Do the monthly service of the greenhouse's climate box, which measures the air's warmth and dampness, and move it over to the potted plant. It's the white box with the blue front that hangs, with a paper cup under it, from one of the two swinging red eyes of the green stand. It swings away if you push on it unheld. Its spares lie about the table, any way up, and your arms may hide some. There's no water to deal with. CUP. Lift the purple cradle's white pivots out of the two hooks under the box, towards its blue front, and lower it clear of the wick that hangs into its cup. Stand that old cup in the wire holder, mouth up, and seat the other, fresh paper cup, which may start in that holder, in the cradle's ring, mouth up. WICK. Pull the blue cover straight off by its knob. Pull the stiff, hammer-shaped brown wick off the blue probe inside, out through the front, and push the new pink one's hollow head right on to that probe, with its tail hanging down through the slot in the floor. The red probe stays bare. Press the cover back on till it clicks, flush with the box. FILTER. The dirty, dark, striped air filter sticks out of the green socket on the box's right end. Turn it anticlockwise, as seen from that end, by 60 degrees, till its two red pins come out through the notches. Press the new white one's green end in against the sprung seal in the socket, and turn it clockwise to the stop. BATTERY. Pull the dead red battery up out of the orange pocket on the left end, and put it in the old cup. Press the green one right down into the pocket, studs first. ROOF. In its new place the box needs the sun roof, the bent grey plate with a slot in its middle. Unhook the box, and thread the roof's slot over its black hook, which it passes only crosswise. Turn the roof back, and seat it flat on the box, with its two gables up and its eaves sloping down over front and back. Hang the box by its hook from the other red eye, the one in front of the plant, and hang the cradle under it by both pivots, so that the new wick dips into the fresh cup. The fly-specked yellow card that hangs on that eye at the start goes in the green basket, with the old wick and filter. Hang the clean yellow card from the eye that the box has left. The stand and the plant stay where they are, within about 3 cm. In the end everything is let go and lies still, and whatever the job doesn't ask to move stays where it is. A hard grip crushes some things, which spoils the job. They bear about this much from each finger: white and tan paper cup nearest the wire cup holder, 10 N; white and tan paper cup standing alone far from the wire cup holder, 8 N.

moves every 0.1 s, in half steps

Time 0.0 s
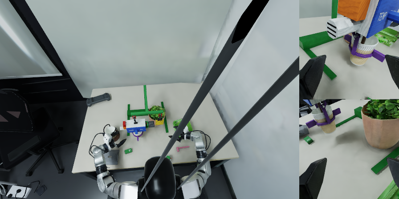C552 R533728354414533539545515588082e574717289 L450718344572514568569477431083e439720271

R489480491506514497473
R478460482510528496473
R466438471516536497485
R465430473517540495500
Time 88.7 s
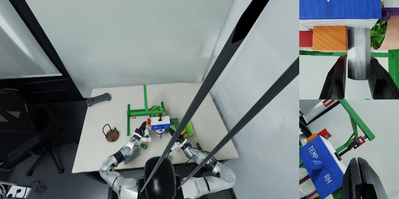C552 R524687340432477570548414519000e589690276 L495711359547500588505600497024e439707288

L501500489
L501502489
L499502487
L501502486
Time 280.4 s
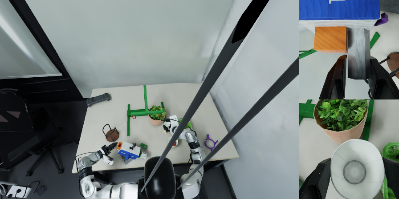C552 R530722364469564570594508534066e567706303 L446727326561541568455588488024e428699263

R550464498505506506500
R554462494505506506500
R575458494508510506500
R548466494508506506500e522494483
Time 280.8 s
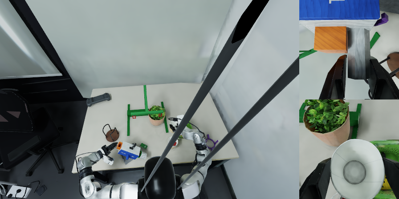C552 R541717363472562573595509529066e573704299 L446727326561541568455588488024e428699263

R550466493508506503500
R557462489510506502500
R577460487511510501500
R553466490508506503500
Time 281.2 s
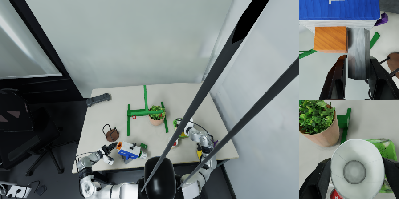C552 R551713361475559577596508526066e578702295 L446727326561541568455588488024e428699263

R554472491508508503500
R566478489506510503500
R586476487504514502500
R561476493506508503500e527474465
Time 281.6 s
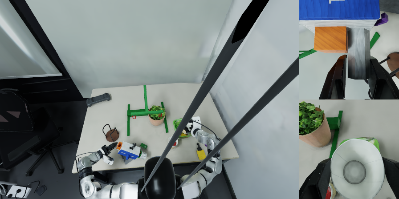C552 R562710358478558579597508522066e582700290 L446727326561541568455588488024e428699263

R563490495500512506500e523476466
R570502496498514510500
R582508496495518510500
R567500499500514508500
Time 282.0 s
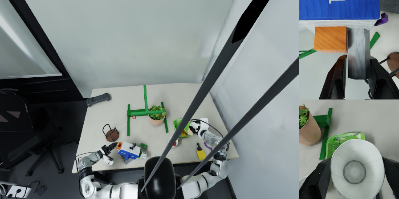C552 R573712356481560578598512515066e586697284 L446727326561541568455588488024e428699263

R565502500498516507500
R572512499495518507500
R589518497493522504500e508474482
R568514498494516503500
